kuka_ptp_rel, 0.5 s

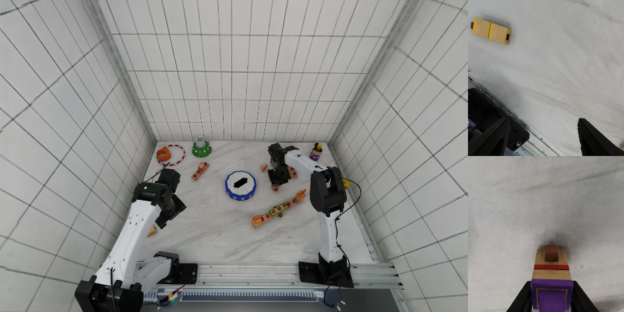R joints 25 126 101 -64 0 12, 403 -162 47, 1 0 -100, 13 -99 0, 34. L joints -9 60 62 -83 -8 -54, 169 301 189, 17 11 -98, 72 -69 4, 62. Camera -129 61 893, 65 0 -76, 0 -100 0

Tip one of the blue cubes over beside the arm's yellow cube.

R: PTP_REL {A1 0.02, A2 -1.11, A3 4.88, A4 -6.07, A5 0.07, A6 0.27}
R: GRIP(63.0)
L: GRIP(62.6)
